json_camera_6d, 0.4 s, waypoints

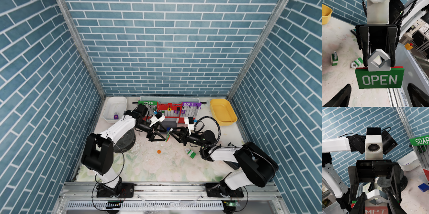R 61 134 737, -95 -31 2, 13 -34 93, 32. L 18 155 747, 91 41 3, -12 34 -93, 86. Camera 893, 1 -64 -77
{"right": {"position": [0.061, 0.134, 0.737], "rotation": [0.280, -0.887, -0.367, 0.129, -0.344, 0.930], "gripper": 0.032}, "left": {"position": [0.018, 0.155, 0.747], "rotation": [0.395, -0.847, -0.355, -0.120, 0.336, -0.934], "gripper": 0.086}}

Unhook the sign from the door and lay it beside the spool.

{"right": {"position": [0.061, 0.134, 0.737], "rotation": [0.280, -0.887, -0.367, 0.129, -0.344, 0.930], "gripper": 0.000}, "left": {"position": [0.034, 0.160, 0.745], "rotation": [0.398, -0.856, -0.331, -0.101, 0.317, -0.943], "gripper": 0.086}}
